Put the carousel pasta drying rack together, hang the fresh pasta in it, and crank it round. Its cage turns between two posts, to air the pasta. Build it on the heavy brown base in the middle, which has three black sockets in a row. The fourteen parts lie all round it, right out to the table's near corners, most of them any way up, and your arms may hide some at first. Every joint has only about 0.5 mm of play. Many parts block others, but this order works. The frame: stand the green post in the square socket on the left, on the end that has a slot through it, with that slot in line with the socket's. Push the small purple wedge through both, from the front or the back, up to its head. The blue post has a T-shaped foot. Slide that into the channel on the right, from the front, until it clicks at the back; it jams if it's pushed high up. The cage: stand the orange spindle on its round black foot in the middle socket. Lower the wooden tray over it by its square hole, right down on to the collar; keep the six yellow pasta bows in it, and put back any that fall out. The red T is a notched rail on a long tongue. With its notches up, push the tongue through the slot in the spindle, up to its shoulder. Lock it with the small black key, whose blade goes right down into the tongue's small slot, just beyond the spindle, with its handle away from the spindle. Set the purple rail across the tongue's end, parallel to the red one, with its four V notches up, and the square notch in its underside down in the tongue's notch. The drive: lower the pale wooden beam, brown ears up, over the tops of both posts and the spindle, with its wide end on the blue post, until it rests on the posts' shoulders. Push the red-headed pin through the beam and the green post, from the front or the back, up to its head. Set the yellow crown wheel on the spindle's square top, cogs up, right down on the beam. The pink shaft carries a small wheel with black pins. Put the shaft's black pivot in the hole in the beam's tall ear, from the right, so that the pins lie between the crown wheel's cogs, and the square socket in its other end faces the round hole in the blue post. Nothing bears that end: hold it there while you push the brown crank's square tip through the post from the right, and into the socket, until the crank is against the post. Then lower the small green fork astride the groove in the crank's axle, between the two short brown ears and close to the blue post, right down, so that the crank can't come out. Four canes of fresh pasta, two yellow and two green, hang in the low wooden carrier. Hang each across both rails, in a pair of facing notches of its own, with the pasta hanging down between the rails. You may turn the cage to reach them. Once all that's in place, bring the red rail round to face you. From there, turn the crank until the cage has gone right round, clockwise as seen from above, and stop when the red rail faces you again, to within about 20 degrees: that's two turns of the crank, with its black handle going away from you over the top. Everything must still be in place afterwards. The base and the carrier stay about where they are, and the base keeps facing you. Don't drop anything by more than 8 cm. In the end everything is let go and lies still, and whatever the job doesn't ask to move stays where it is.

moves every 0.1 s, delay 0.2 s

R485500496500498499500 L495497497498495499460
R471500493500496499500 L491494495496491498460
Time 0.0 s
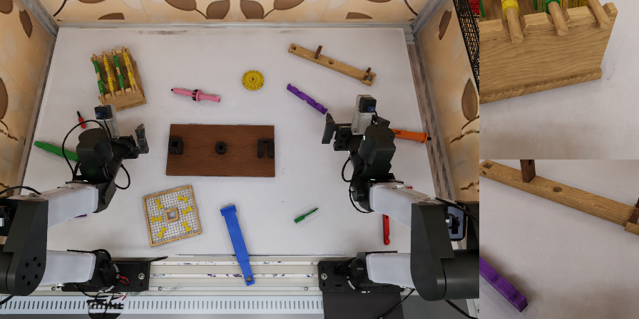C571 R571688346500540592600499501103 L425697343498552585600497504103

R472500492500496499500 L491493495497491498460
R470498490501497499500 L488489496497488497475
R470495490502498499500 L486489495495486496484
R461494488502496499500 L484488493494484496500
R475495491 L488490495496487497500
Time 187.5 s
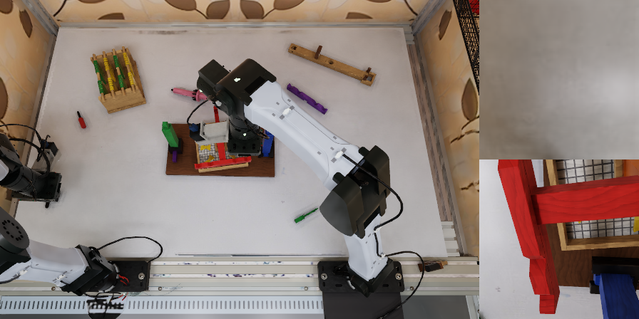C571 R504675316502600494502506600021 L381711300499600500600501495011

hold
hold
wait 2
L500500500500500501516
L500500500500500501516
L500500500500500501514
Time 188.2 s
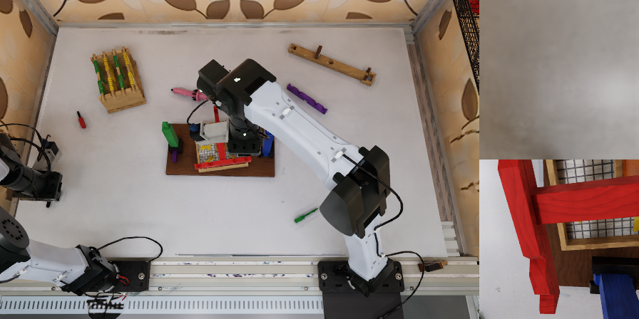C571 R504675316502600494502506600021 L381711300500600500600500495012

hold
hold
hold
hold
hold
L499489499
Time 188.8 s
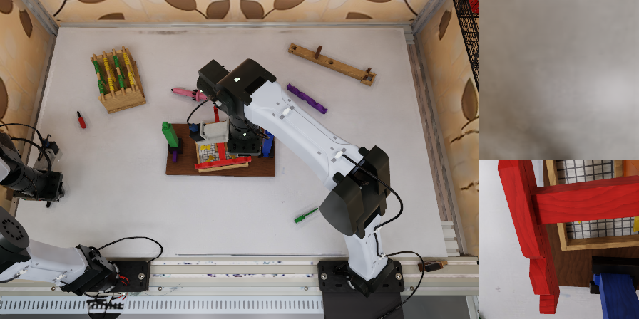C571 R504675316502600494502506600021 L381711300500600500600500495026

L499480499
L499466499
L498454501
L497451500503500500500
L498456494503500499500
L498469486508500497500
L497479483513501497500
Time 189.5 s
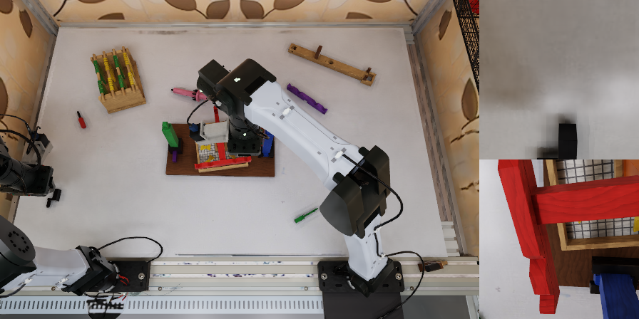C571 R504675316502600494502506600021 L380698301497600503600503496026

L498486487513502497500
L500492491513504497500
L499495497513505498500
L498496496514504498500
L496494498515504500500
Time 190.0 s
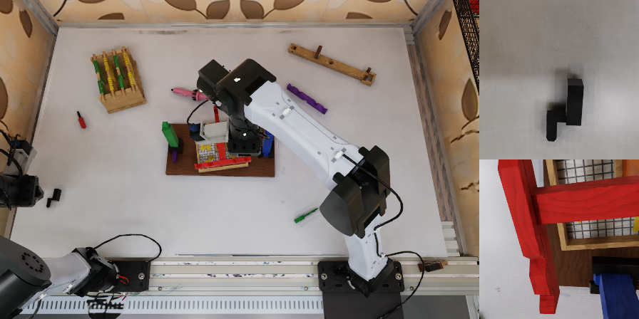C571 R504675316502600494502506600021 L379693295500599515600500498026

L497493502513504500500
L497493503513504501500
L496493502513504500500
L497494501511503501500
L497493504509503501500
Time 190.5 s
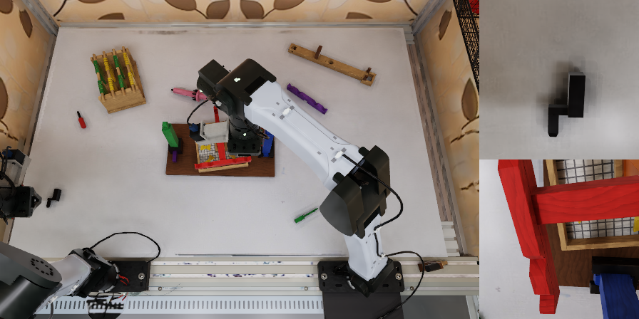C571 R504675316502600494502506600021 L378693292502596526600499498026

L499494506507504501500
L499494506506503501500
L499495504505502501500
L499495504504502501500
L499496503503501501500
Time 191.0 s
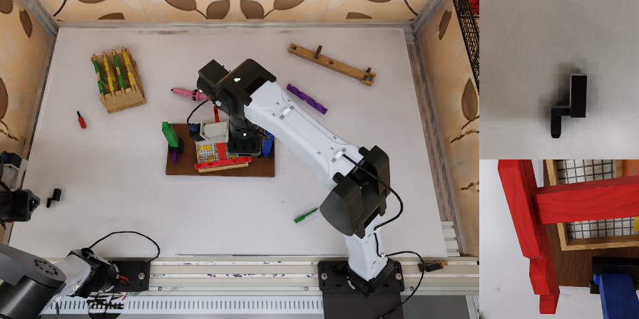C571 R504675316502600494502506600021 L377693292502595531600499497026

L499497502
L499498501
hold
hold
hold
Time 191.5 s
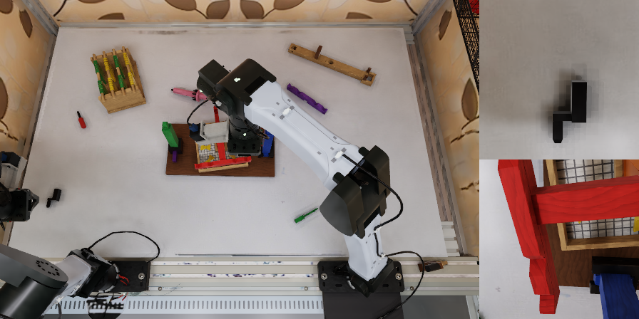C571 R504675316502600494502506600021 L377692293502594534600500496026

hold
L499511496500500500495
L498522492500500500495
L498532492
L498533495
L497524500
L496520505
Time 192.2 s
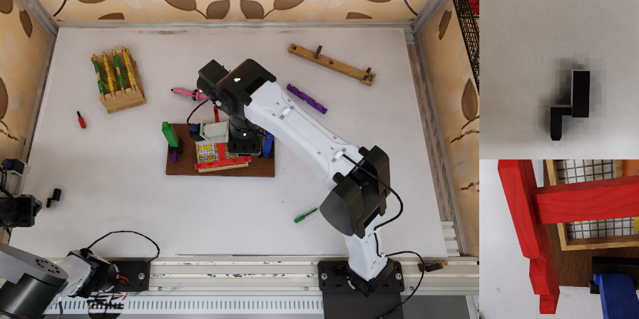C571 R504675316502600494502506600021 L377699290502594533600499496021

L497517508501502500500
L499515507
L501515505
L502514505
L503513505
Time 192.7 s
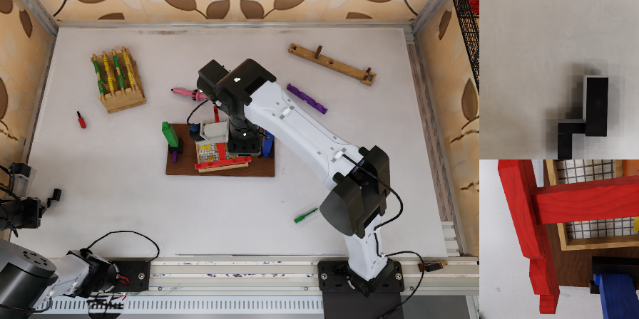C571 R504675316502600494502506600021 L376704291501594534600501496021

L504513504
L504512504
L504512504
L504512503
L504512503
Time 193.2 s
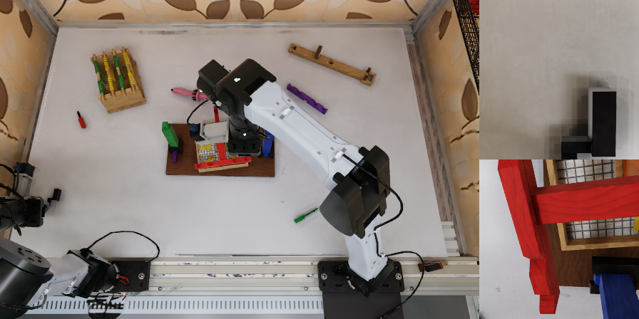C571 R504675316502600494502506600021 L376707292501594535600502494021

L504510502
L504509501498499498500
L504507500498499498500
L505507500498499497500
L505507499498499497500
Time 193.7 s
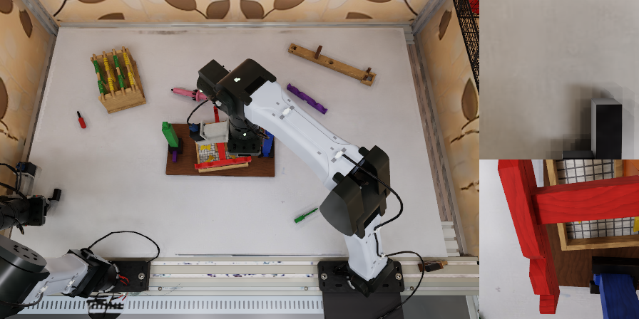C571 R504675316502600494502506600021 L375709293500594535600502494021

L505507499498499497500
L504506499498499498500
L503503499
hold
hold
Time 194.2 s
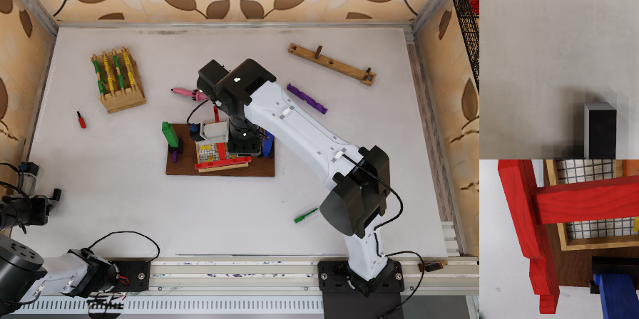C571 R504675316502600494502506600021 L377710293502594534600499495021

hold
hold
hold
L499500499500500500479
L499500499500500500479
L500500499500500500493
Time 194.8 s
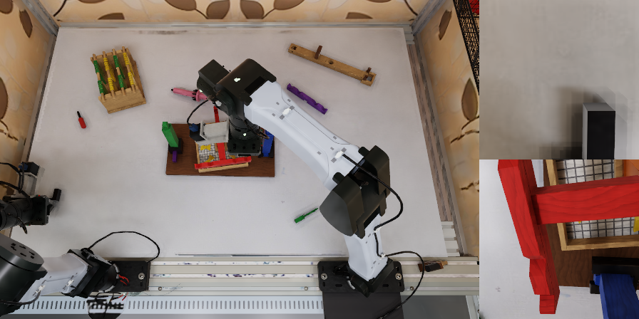C571 R504675316502600494502506600021 L377710293502594534600499495007

L500500499500500500493
L500500499500500500493
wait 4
R500496501500506501500 L501491500
R500493501500511503500 L501481500
R499489502500518505500 L508469502503501501493
R498485502500522507500 L514458505506501503493
R498484502500519507500 L514462506507501503493
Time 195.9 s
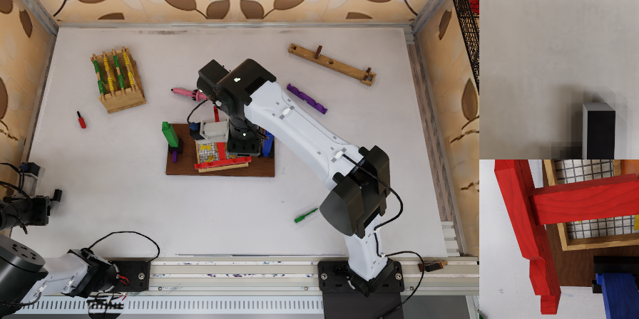C571 R504675316501600493509507599021 L378708292503594533600499495007

R497481502501518508500 L523466508508502502493
R496478502502518508500 L531471508509502500493
R496474502502519509500 L538469510512502500493
R496475502503515509500 L531477507510501499493
R496473503504515509500 L531479507510501498493
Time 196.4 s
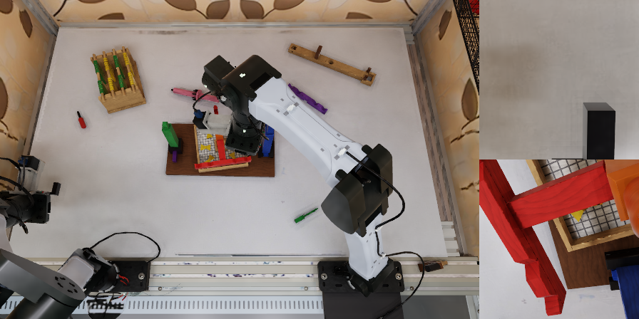C571 R504675317497599490531511595021 L386695295497590543599508491007

R495472503504516510500 L533480507510501498493
R495471503503517510500 L540476508512502499493
R495474504503514509500 L530478507510500499493
R496474504503515509500 L529479507510499499493
R495472504503516510500 L530481507510498499493
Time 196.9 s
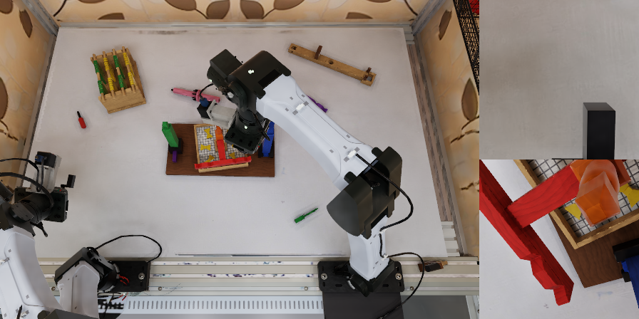C571 R504671317491599490547514587021 L399686298496583556598514487007

R495470504503517511500 L536479507511499500493
R495471504504514510500 L524481505509497501493
R495471504504515510500 L520480506510495501493
R495470504503517510500 L521482507510494502493
R495470504503518511500 L525479508512495503493
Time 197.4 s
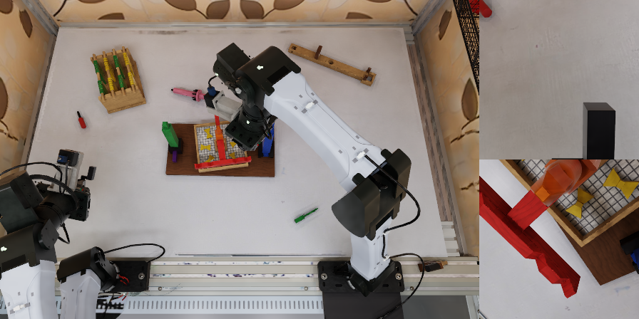C571 R504668317485598490560518578021 L412679300499575566597517483007

R496467504502520512500 L525476510515494503493
R496465504501522513500 L521475513516490503493
R496468504501519511500 L513476514515489502493
R495469504501519511500 L514473516518488501493
R495468503501519511500 L516472518519487501493
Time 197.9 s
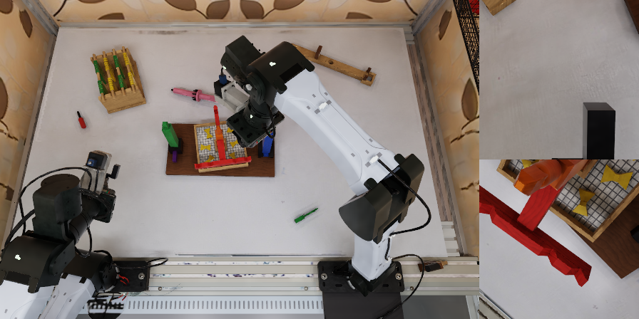C571 R504663317476597491575524561021 L430675300504569572593523473007

R495468503501518511500 L521472517519491501493
R496466504502518512500 L523471519521491499493
R496466504502518512500 L524468520523490498493
R496466504501518512500 L532466520524492498493
R496470504502514510500 L522471516520493497493
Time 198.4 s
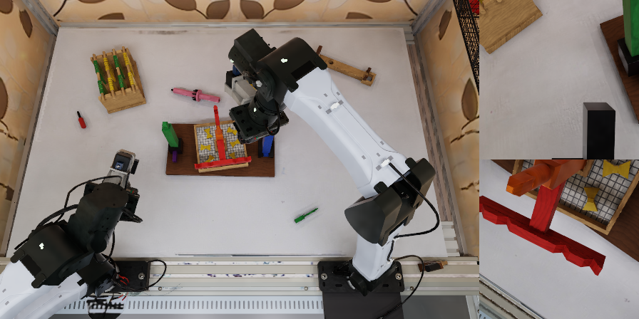C571 R504658317469595491585531543021 L440672304499559581592532477007

R496471503502514510500 L523470517521493496493
R496469503501515510500 L528468517522494495493
R497466503501516512500 L539469516523496496493
R498468504503513510500 L529474513518496496493
R498467504502514511500 L528473513519496495493
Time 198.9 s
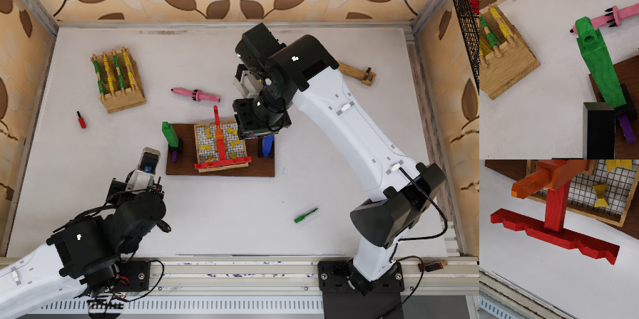C571 R504655317463593492589538524021 L453669307498544590589541481007

R497465503501516512500 L532469514521497494493
R497466503501516512500 L532472512520498494493
R497465503501515512500 L535477511519499496493
R497466502501515511500 L534479511518499497493
R497471503502511509500 L536476510519499496493
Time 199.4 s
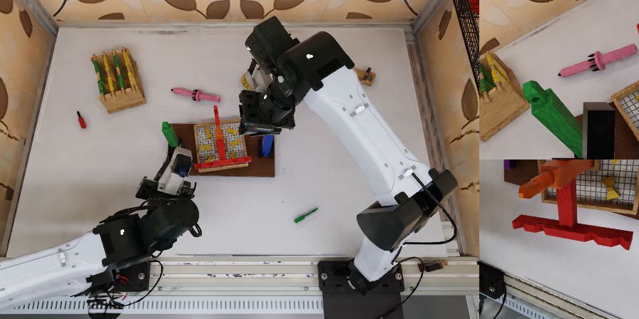C571 R504650317456590494590544506021 L466668311499530595587548486007

R497474504504507508500 L534478510518499496493
R498476504506504507500 L523478507515498494493
R498477504507502507500 L519478506513498493493
R498478504507501506500 L517478504512498493493
R498478504508501506500 L516482503511499494493
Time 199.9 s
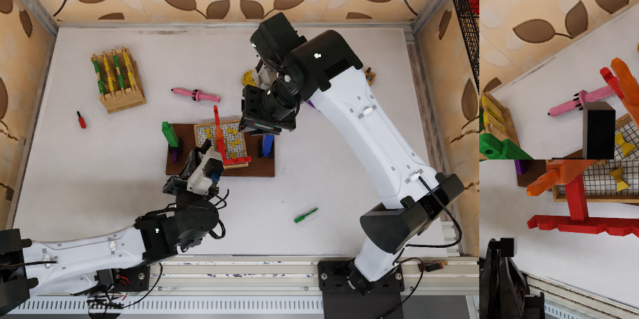C571 R504648317454588494589546496021 L478667314501516599585553490007

R498480503507501505500 L515484503509499495493
R499486502505500504500 L512483503509499494493
R499494502503500502500 L510485502508498494493
R499502502 L510486502507499495493
R499504501 L510486501506499495493
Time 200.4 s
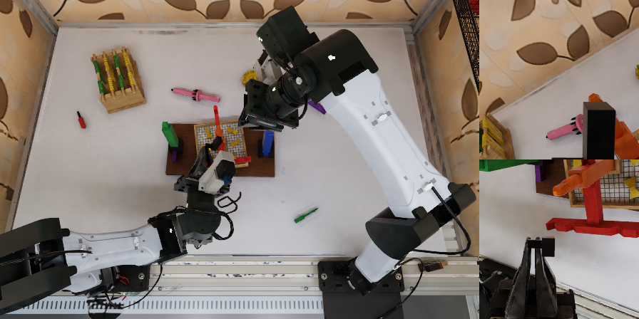C571 R503641318448586501586552498021 L484666315503508600584554494007

R500505500 L509485501506499494493
R501505499 L509486501505499494493
R501505499 L510486502505500494493
R501504499 L508485501504499493493
R500502500 L507486501504499493493
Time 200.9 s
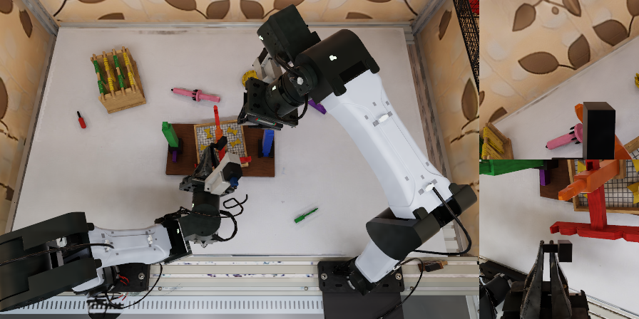C571 R503642318448586501586552498021 L486667316503504600583556495007

R500502500 L505486501503499493493
L504488501503499494493
L504488500502499494493
L504488500502499494493
L503491500502499495493
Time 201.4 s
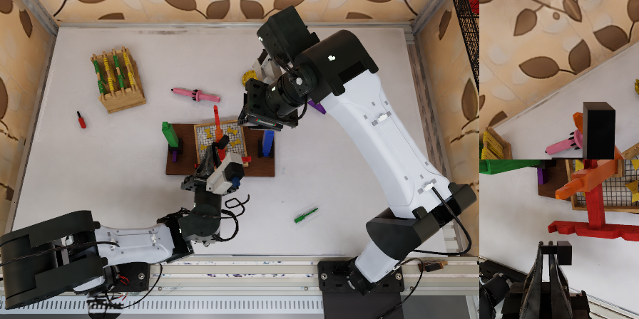C571 R503642318448586501586552498021 L487665316503502600584555496007

L501494500501500496493
L500498500
hold
hold
R495507500
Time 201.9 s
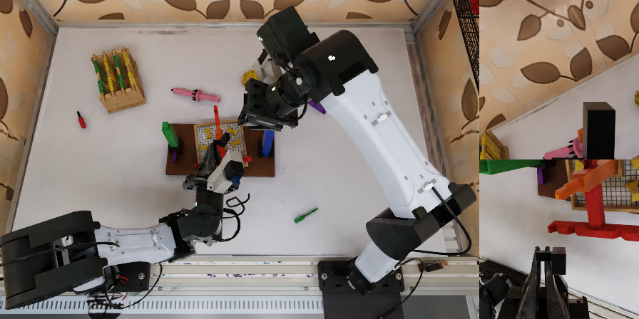C571 R503642318449586501586551498021 L488663316503501600586551497007

R490512500501500501500
R485520501
R482519500502500502500
R484508501504500503500
R486502502505501504500
R487500502505501504500
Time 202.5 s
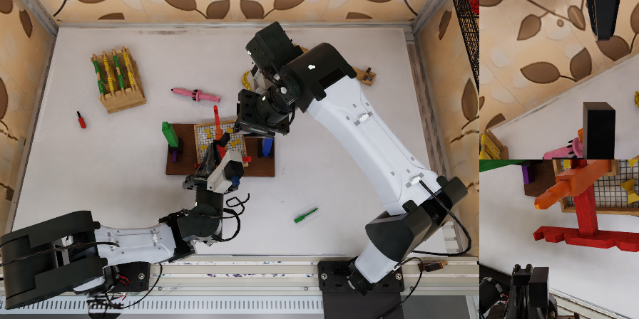C571 R500653317451587497587549497021 L488663316503501600586551497007

R488502500504501503500
R490499500503501502500
R492499500503501502500
R493498500502501502500
R493501499
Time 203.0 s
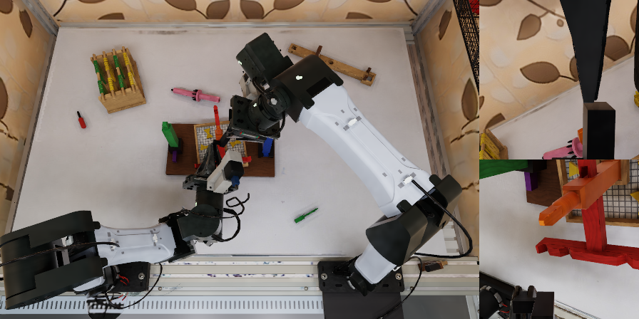C571 R497656318450587500586550498021 L488663316503501600586551497007

R493500498
R493501498
R492503497 L501497500
R493502497 L502497500
R493502497 L502496500
